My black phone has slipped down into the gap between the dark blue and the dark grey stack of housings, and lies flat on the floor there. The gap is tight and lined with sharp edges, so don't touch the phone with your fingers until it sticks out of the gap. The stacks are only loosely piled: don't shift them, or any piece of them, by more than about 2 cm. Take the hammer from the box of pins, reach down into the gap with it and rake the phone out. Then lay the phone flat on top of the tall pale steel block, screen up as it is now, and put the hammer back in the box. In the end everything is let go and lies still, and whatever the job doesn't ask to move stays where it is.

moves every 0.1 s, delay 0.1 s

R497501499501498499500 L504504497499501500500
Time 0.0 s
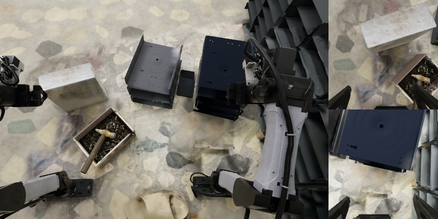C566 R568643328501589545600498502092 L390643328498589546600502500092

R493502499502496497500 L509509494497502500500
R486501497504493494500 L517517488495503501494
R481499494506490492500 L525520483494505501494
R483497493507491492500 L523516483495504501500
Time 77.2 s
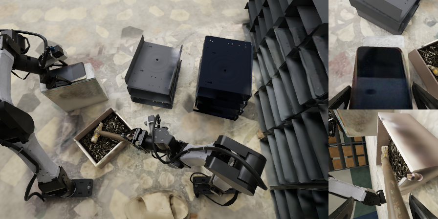C566 R463690304408529527527596490079 L404665365563575521534498406091

R502508500499500497500 L499498502
R502508500499500497500 L500498501
R507506498499500497500 L499492501
R512505497499500497500 L497486500
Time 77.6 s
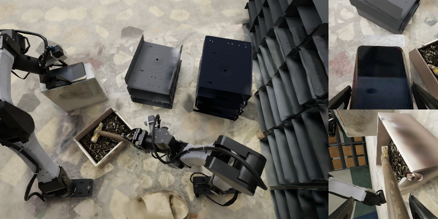C566 R463690304408529527527596490079 L404665365562576520534497406091

R519502494 L493474497504497500500
R525501492 L489466493508495501500
R522502494 L489468492508495501500
R521501494 L487459484510494501500
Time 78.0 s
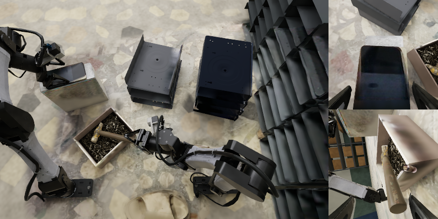C566 R468688303408528528527596490079 L401661364561576523537498407091

R522501492499499497500 L487453478512493501500
R524499492499499498500 L485452474512493501500
R517500493 L492465479509495499500
R514497493498498497500 L497478485505497498500
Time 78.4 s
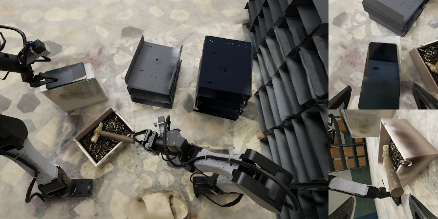C566 R474684302408527529526596490079 L396648359557574536543510410091

R513495493498498496500 L500488488503499498500
R512486495 L499489489503498498500
R509483497 L500487489503498498500
R506485498 L501485488504499499500
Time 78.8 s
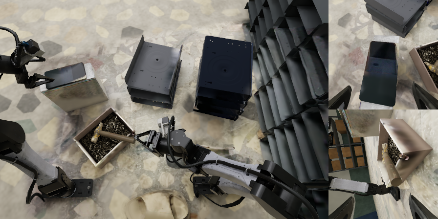C566 R478682300409532528530595488079 L394647357557573537545510411091

R504485499 L502486490504499499500
R503487499 L502488491503500499500
R503489499 L503490492
R503489500 L503491493503500499500
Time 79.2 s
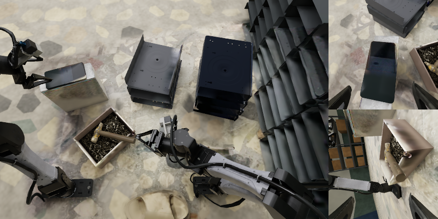C566 R480679299409531528529595488079 L394646356556573538545511412091

R503488500 L503491494503500499500
R502489500 L503491493503500498500
R501492499 L503491494503500499500
R500496500 L503491493
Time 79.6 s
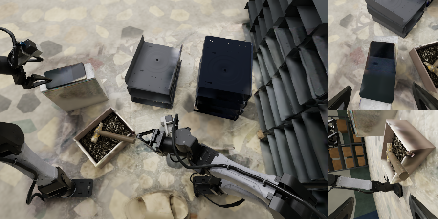C566 R480676299409531528529595489079 L394646356557573538545511412091

R500498500 L503491493
R500498500 L503491493
R500498500 L503491493
R500498500 L503491494
R500498500 L503491494
R500498500 L503491493
R500497500 L503491494
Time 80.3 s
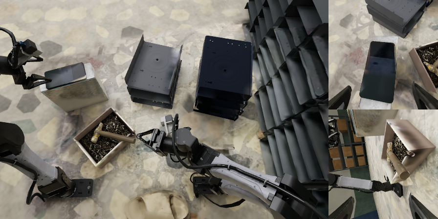C566 R480676299409531527529595489079 L394646356557573538545511412091

R500498500 L503491494
L503491494
L503491493
L503491494
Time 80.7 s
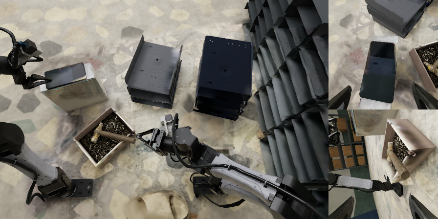C566 R480676299409531527529595489079 L394646356557573538545511412091

L502492495
L502494496
L502495496
L502495496
L502495496
L502495496
L501495496
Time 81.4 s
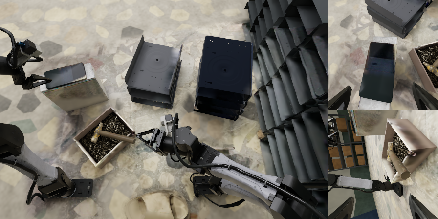C566 R480676299409531527529595489079 L395645355557573539545511412091

L501495498
L500496499
L501497499
L501497499
L501497499
L501497499
L501497499
L500497499
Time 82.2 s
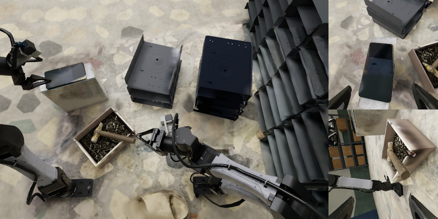C566 R480676299409531527529595489079 L395644355557572539546512412091

L500498499
hold
hold
hold
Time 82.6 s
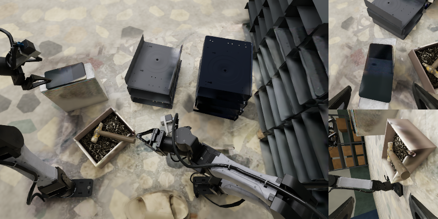C566 R480676299409531527529595489079 L395644355557572540546512412091

hold
hold
hold
hold
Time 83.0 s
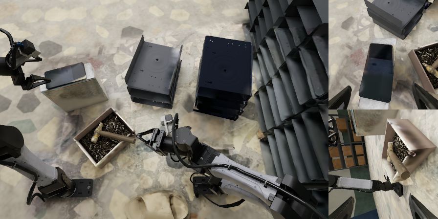C566 R480676299409531527529595489079 L395644355557572540546513412091

done
